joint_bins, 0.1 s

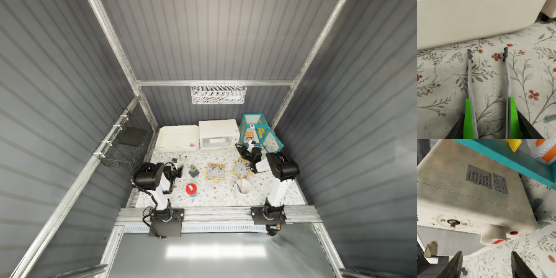R joints 8 112 35 64 -21 62, 447 -183 96, 86 47 -21, 2 -44 -90, 53. L joints 3 103 8 66 12 7, 324 282 14, 86 -18 -49, -20 -98 0, 48. Camera -115 49 882, 63 0 -77, -1 -100 -1

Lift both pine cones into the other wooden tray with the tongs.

128 128 128 128 128 128 149 128 128 128 128 128 128 128
